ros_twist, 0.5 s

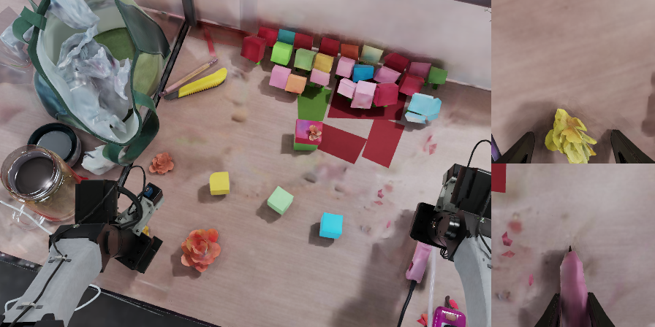R 410 -250 60, 31 -1 -95, -3 -100 0, 26. L 234 277 15, 27 -9 -96, -27 -96 2, 76. Camera 101 20 953, 34 10 -93, 29 -96 0

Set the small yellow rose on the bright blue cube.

right_twist: {linear: {x: -0.003, y: 0.000, z: -0.005}, angular: {x: 0.00, y: 0.02, z: 0.00}}
right_gripper: {position: 0.000}
left_twist: {linear: {x: 0.000, y: 0.000, z: 0.001}, angular: {x: 0.00, y: 0.00, z: 0.01}}
left_gripper: {position: 0.065}
